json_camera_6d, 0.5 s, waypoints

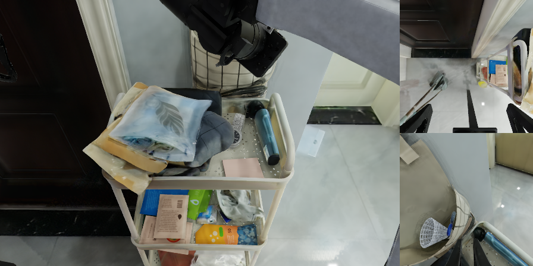R 111 -153 495, 46 -17 87, 69 68 -23, 16. L -335 -87 426, 2 27 96, 100 -2 -2, 95. Camera 470, 0 -69 -73
{"right": {"position": [0.111, -0.153, 0.495], "rotation": [0.556, -0.712, -0.429, 0.693, 0.682, -0.234], "gripper": 0.016}, "left": {"position": [-0.335, -0.087, 0.426], "rotation": [-0.011, -0.962, 0.274, 1.000, -0.016, -0.018], "gripper": 0.095}}

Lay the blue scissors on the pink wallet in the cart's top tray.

{"right": {"position": [0.116, -0.187, 0.505], "rotation": [0.710, -0.529, -0.465, 0.523, 0.838, -0.154], "gripper": 0.017}, "left": {"position": [-0.335, -0.087, 0.426], "rotation": [-0.011, -0.962, 0.274, 1.000, -0.016, -0.018], "gripper": 0.095}}
